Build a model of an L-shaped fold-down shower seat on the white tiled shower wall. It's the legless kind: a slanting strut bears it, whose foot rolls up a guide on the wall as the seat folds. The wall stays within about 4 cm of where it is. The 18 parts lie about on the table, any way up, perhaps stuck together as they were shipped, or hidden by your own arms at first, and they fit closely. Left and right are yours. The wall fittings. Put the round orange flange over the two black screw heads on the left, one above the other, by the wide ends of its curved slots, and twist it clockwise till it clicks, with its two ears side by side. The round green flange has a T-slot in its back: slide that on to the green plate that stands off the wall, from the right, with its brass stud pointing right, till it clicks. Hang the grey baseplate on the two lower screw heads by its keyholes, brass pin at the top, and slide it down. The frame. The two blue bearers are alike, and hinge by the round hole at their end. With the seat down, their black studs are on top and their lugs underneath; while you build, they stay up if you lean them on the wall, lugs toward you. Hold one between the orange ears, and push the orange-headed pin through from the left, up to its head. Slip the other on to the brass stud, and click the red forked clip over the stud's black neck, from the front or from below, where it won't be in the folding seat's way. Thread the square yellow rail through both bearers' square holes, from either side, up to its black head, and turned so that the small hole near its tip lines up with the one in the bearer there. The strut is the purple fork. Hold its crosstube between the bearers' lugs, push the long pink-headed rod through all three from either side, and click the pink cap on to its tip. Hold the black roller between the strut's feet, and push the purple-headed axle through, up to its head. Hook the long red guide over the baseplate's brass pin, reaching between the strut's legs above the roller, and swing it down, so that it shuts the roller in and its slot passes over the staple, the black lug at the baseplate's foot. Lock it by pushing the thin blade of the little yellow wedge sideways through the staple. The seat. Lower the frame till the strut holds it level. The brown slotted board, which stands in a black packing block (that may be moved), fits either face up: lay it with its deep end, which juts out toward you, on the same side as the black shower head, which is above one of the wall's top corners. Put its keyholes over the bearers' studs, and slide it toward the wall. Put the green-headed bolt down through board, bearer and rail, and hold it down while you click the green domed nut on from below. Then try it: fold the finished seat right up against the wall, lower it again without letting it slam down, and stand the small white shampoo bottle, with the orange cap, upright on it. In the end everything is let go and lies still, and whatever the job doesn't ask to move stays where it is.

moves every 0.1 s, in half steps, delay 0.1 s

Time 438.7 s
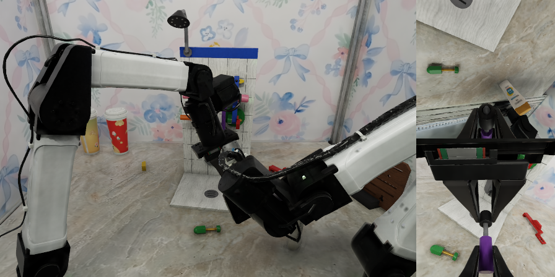C523 R517582374477531592589467533015 L512583386536593498588466533018

R504498488502496494490 L476502553528484509490
R502496494 L485500529518490506490
R501494498 L490498513510494503490
R502496501 L490504500505496504490
R500496503 L491506493
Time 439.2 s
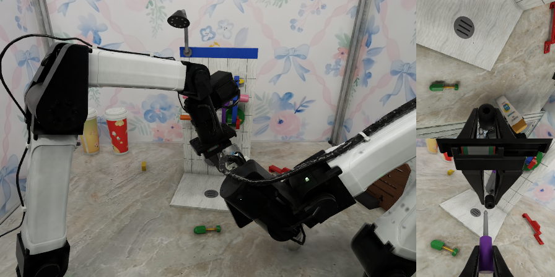C523 R517582373476531592587464535015 L510582393533593514587464534018

R500496503 L495506491
R500496503 L498504493
R500496503 L499502494
L499502494
L499502494
